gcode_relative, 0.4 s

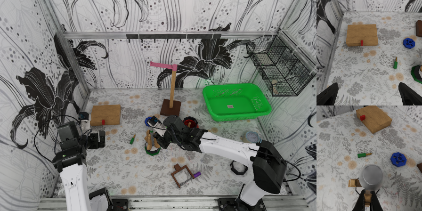R 277 79 173, 43 63 -65, 83 -56 2, 10. L 245 357 240, 74 0 -67, 0 -100 0, 91. Camera -143 68 919, 63 0 -78, -1 -100 0

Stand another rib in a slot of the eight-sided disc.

T1 G91 G1 X-7.5 Y3.0 Z-0.9 A-0.3 B0.3 C-14.7 S0.0
T2 G91 G1 X0.0 Y0.0 Z0.0 A0.0 B0.0 C0.0 S90.6
